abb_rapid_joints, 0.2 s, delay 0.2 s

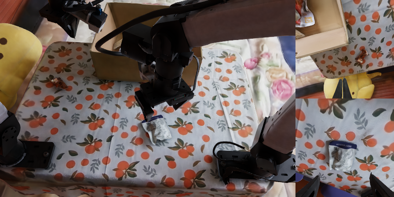R joints 63 90 62 -61 -5 33, 105 -64 77, -8 5 -100, 51 -86 -8, 80. L joints -23 99 92 -83 0 86, 289 187 164, 0 0 -100, -94 33 0, 0. Camera -198 -43 557, 58 3 -81, 5 -100 0
T_ROB_R: MoveAbsJ [63.1,90.2,61.7,-61.5,-4.7,32.7], vmax, fine, tool0;
T_ROB_R: g_MoveTo 80.1;
T_ROB_L: MoveAbsJ [-23.3,99.3,91.9,-83.0,0.2,86.3], vmax, fine, tool0;
T_ROB_L: g_MoveTo 0.0;

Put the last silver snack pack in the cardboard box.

T_ROB_R: MoveAbsJ [66.3,88.0,58.2,-58.3,-3.5,41.4], vmax, fine, tool0;
T_ROB_R: g_MoveTo 80.5;
T_ROB_L: MoveAbsJ [-25.3,103.1,97.9,-86.2,0.3,81.3], vmax, fine, tool0;
